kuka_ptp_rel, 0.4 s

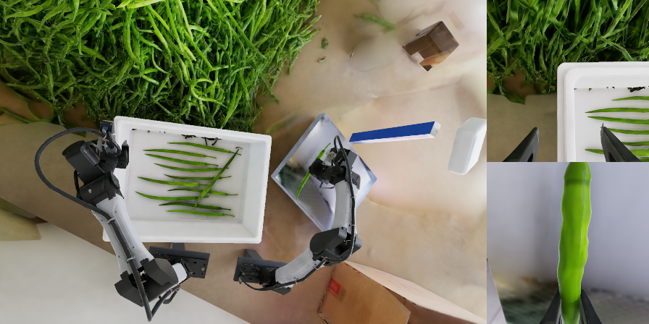R joints -16 141 112 -57 1 7, 464 -306 169, 6 -3 -100, -38 -92 1, 15. L joints 43 116 88 -34 21 32, 396 462 284, 56 5 -83, 11 -99 1, 59. Camera 406 290 1189, 2 -27 -96, 21 -94 27

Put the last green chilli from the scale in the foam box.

R: PTP_REL {A1 7.21, A2 -10.09, A3 -5.50, A4 -4.87, A5 0.92, A6 7.54}
R: GRIP(14.4)
L: GRIP(58.0)
